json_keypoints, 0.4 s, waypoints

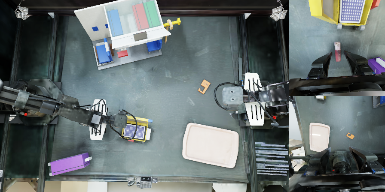R -21 -279 205, 0 30 -95, 100 0 1, 63. L -75 185 19, -2 -5 -100, -100 5 2, 43. Camera -112 0 867, 17 1 -99, 1 -100 -1
{"right": {"points": [-21.2, -314.7, 319.7, -62.0, -279.2, 204.8, 20.6, -278.8, 205.3]}, "left": {"points": [-72.5, 191.1, 139.1, -106.1, 186.0, 19.8, -43.3, 183.2, 18.8]}}

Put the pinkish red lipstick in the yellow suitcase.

{"right": {"points": [-21.2, -314.6, 319.7, -62.1, -279.1, 204.9, 20.8, -278.7, 205.4]}, "left": {"points": [-73.0, 190.7, 139.7, -88.5, 185.8, 20.0, -60.8, 184.5, 19.7]}}
